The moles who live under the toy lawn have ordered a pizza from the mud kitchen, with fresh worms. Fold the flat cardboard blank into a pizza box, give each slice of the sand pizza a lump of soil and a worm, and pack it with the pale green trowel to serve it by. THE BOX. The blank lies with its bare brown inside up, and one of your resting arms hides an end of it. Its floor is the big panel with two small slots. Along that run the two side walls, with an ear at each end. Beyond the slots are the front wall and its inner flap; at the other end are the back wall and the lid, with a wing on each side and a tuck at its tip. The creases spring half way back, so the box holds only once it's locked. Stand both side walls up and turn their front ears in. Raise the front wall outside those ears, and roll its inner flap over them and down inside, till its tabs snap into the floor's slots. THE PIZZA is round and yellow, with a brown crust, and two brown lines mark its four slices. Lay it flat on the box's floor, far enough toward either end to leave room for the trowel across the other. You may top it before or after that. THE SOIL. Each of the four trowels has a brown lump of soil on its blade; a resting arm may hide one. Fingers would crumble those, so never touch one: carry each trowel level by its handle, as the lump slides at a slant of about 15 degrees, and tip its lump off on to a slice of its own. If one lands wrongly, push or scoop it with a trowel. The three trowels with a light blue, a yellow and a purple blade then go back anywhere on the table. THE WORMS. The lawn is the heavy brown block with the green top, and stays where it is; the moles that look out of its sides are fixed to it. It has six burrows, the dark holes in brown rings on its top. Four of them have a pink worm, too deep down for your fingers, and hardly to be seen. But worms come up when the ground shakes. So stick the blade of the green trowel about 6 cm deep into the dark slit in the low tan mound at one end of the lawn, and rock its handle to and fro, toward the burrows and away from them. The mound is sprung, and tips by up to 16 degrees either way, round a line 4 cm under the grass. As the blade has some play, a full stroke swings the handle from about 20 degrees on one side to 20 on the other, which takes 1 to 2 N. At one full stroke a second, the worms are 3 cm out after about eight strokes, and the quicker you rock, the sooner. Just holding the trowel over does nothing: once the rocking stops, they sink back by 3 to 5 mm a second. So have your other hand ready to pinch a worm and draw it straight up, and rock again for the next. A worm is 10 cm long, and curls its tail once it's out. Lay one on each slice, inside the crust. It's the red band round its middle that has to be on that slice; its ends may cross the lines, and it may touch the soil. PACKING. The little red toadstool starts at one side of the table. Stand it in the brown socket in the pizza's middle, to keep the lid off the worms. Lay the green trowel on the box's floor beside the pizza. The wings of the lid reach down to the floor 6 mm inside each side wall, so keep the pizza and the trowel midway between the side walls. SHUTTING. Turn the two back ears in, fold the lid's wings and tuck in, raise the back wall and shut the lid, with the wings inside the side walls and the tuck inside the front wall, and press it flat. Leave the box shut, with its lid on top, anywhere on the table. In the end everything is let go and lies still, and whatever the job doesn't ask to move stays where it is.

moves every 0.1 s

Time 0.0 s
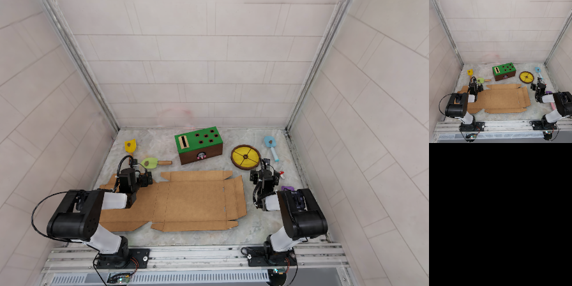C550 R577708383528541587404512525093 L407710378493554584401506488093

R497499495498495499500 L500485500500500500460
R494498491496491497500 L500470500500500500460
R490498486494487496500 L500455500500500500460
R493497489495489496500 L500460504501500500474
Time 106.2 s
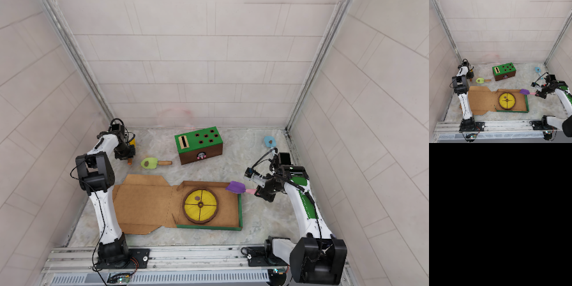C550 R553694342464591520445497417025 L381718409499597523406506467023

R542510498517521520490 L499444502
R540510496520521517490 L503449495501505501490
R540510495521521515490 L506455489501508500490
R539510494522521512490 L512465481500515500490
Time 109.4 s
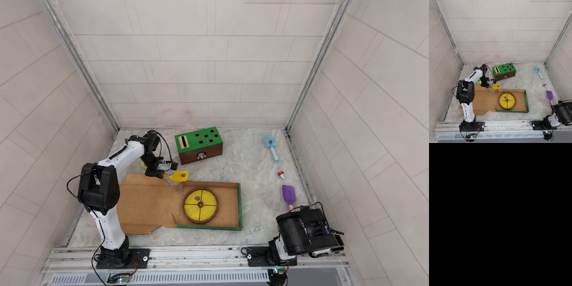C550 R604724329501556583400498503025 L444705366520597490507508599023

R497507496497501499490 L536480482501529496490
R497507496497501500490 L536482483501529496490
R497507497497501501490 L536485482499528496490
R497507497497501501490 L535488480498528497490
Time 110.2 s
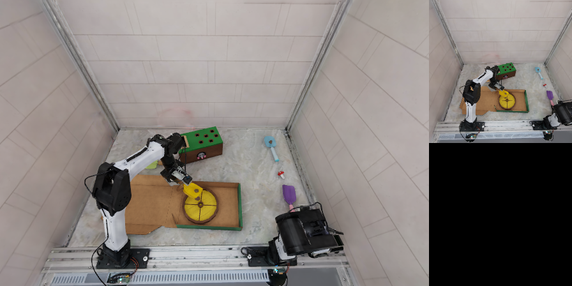C550 R604724329502556583400498503025 L465703356514598484558505581023

R496507497496500501490 L512489489508512507490
R496507497496500501490 L504492494511507510490
R496507496496501501490 L500493497514503512490
R497507496496501501490 L497490499512500509490
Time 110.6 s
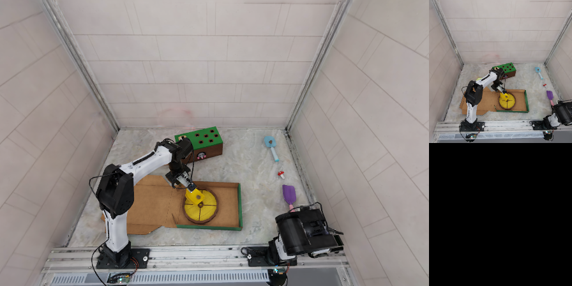C550 R604724329502556583400498504025 L468706353502599490565506575023

R497507496496501501490 L497485501510499504490
R497507496496501501490 L496488502505498502490
R497506496496501501490 L495495500501498502490
R497507496496501501490 L496495498
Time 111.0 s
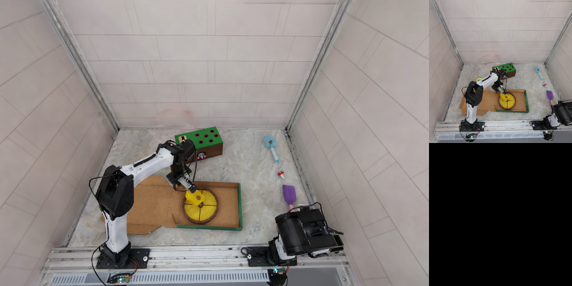C550 R604724329502556583400498504025 L468706354498600495565505575023

R497507496496500501490 L497495498
R497506496497500500490 L497495498
R497507496496500501490 L497495497
R497507496496500501490 L498495497
R496506496497500501490 L498495497
R497507496497500501490 L498495497
R496507497496500501490 L498495497
R496506497496500501490 L498495497
R496507497496500501490 L498495497
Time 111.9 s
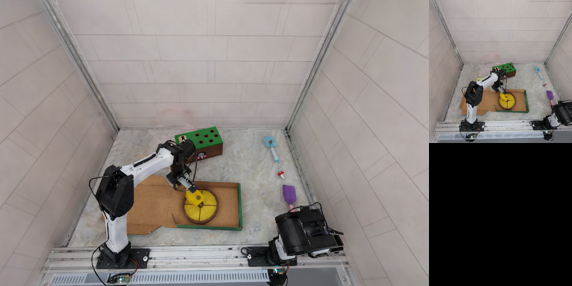C550 R604724329502556583400498504025 L468706354498600495565505576023

R497507496496501501490 L498495497
R497507496496501501490 L498495498
R497507496496501501490 L499495499
R497507496496500500490 L500495500
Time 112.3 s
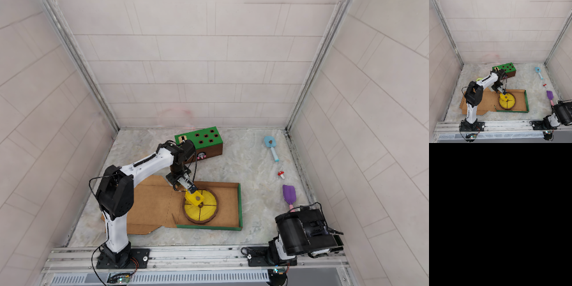C550 R604724329502556583400498504025 L467706353497600493564507576023

R497507496496500500490 L500495501
R497506496496501501490 L501495502
R497506496496501501490 L501496502
R497506496496501501490 L501495502
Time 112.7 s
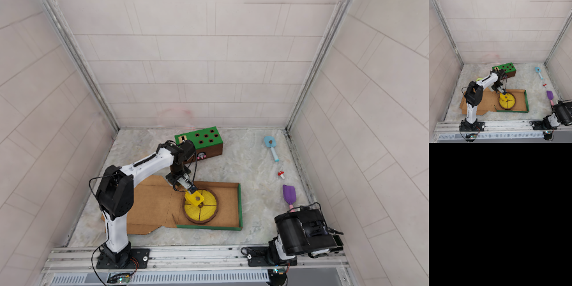C550 R604724329503556583400498504025 L467706352497600493564507576023

R497506496497500501490 L501495502
R497506496497500501490 L501496502
R497506496497500501490 L501496502
R496506497497499501490 L501495502
R496506497497499501536 L503495500504500501490
R496506497497499501536 L505495498507500504490
R496505497497499501529 L506495497509500506490
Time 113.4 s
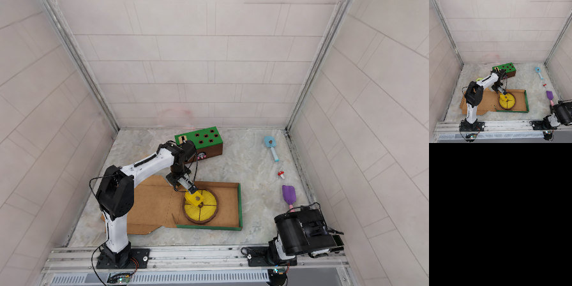C550 R605723329503556583400500504059 L467706352494600495564508577023

R494503497497499502500 L509494495511500507490
R493486497497499502500 L507493496512500508490
R493469497497499502500 L505492498513499508490
R494454503498499502500 L504490499513499508490
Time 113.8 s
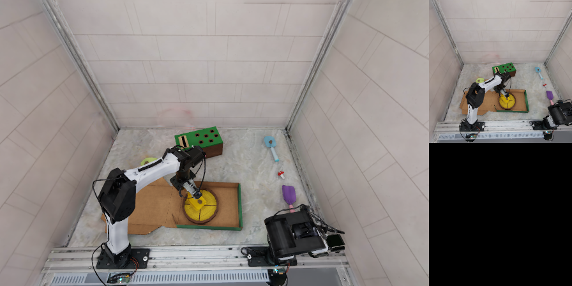C550 R604721326506562578400502506059 L470706349485599503564507576023

R496443511502497504500 L503489499513499508490
R492443531501495508500 L503487499512499508490
R488446548498493512500 L502485499512499508490
R489451563495494512500 L501483499512499508490
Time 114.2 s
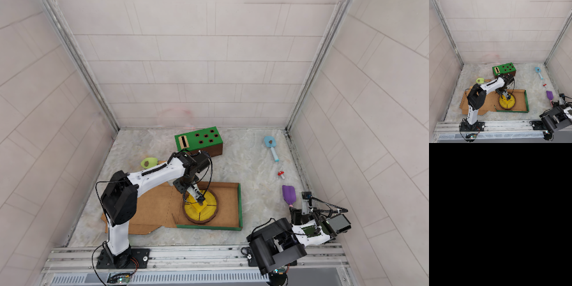C550 R602707336498567574400501496059 L472705348476596512564506576023

R496455567494498511500 L502482500513499508490
R501463571493501509500 L504480500513499508490
R504468573493501506500 L504479500513499509490
R504472577495501503500 L504480499513499510490
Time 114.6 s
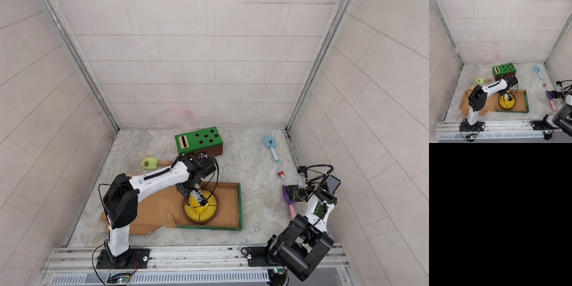C550 R600701356489578562401493491059 L474701346469593522564503577023

R504473579496500501500 L503482499513498511490
R502480580498500500500 L503485497513498513490
R500485580499500500500 L503487496513498514490
R497493578500499500500 L503487495514499516490
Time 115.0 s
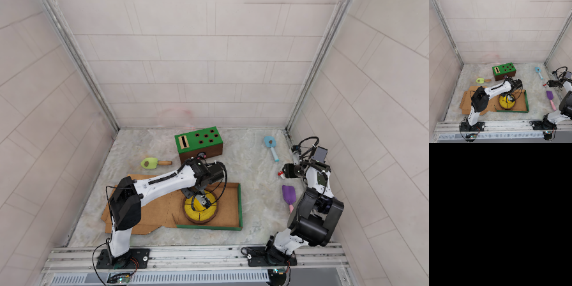C550 R601700379491584554401495490059 L477697344461586532564501577023

R496498579501499500500 L503485495515499516490
R495504578502499500500 L503483495515499516490
R494507577503499500500 L503482495516499516490
R494514574505499500500 L499486498512499513490
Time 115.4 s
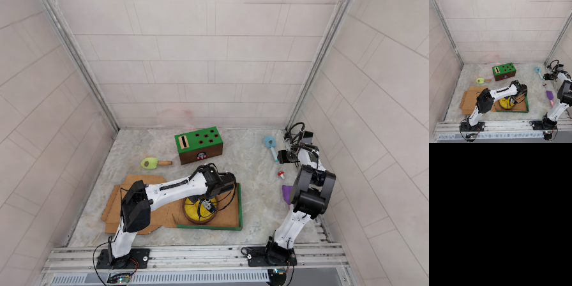C550 R602707401494587549400499491059 L481694341452577542564498577023

R493519572507498500500 L494490501508499510490
R493522556508498501500 L489492502504499509490
R494523542509498502500 L488493502502500509490
R494508528509498503500 L489494502502500508490
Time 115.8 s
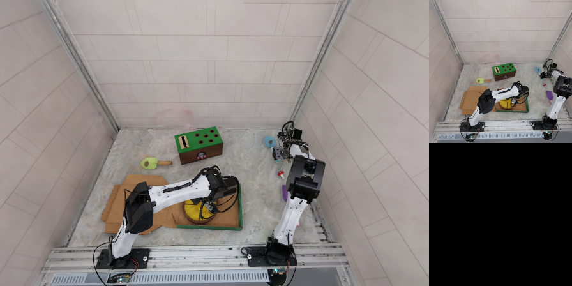C550 R602719413497588547400501492059 L482693341450574545563495578023

R494494524510497503500 L489495502501500508490
R492488520510496504500 L490496501501501508490
R491488518509496504500 L490496501500501508490
R490489517508496504500 L490496501500501508490
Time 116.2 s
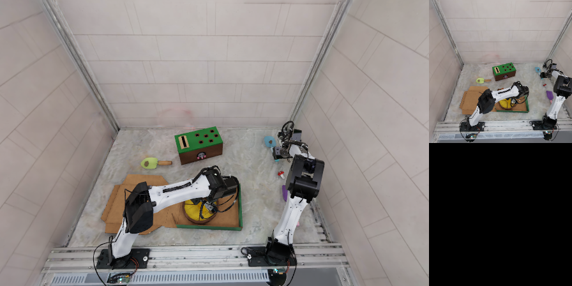C550 R603719414499587549400502493059 L482693341450574545562494578023

R490490516507496505500 L490496501500501508490
R490490515507495505500 L490496501500501508490
R489490515507495505500 L490496501500501508490
R489490515507495505500 L490496500500501508490
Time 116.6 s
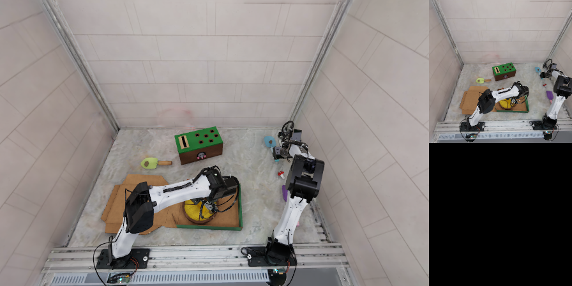C550 R603719415499587549400503493059 L482693342450573546563494578023

R490490515507495505500 L490496499499501508490
R490490515507495505500 L490496498498500507490
R489490515507495505500 L490495497498500506490
R489490515507495505500 L489495496498500506490
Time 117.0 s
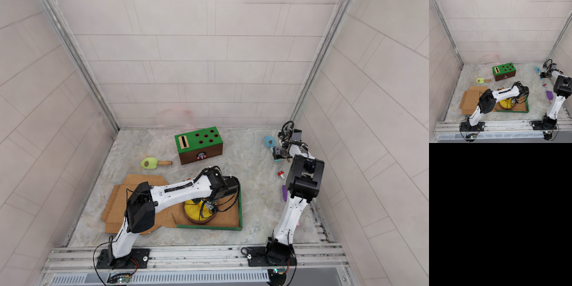C550 R603719415499587549400503493059 L482693343449572547563494577023

R489490516507495505500 L488496496498500506490
R489490515507495505500 L488496496498500507490
R500500500500500500500 L500500500500500500490
hold
R498499501
